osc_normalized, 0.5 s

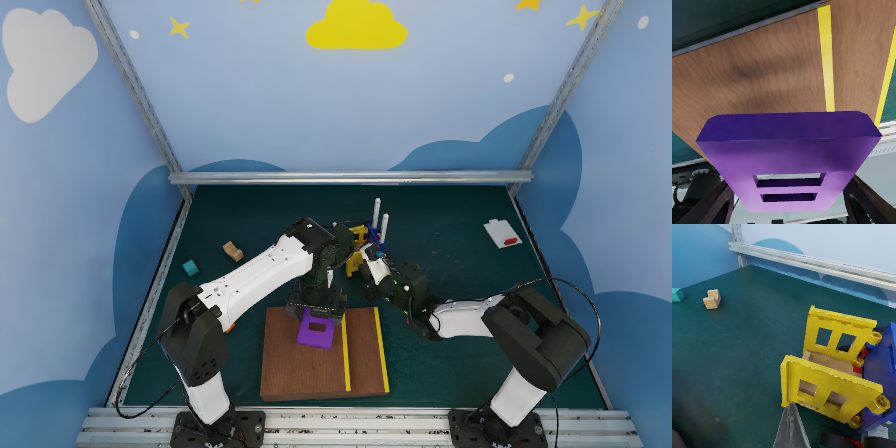R 351 -20 115, 72 60 -34, 64 -77 0, 0. L 190 84 160, -22 -3 -97, -19 -98 7, 75. Camera -126 36 892, 63 1 -78, 0 -100 -1

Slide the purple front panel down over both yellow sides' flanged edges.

[0.000, 0.000, 0.000, 0.000, 0.000, 0.000, 1.00, 0.222, -0.193, 0.427, -0.450, -0.157, 0.252, 0.26]
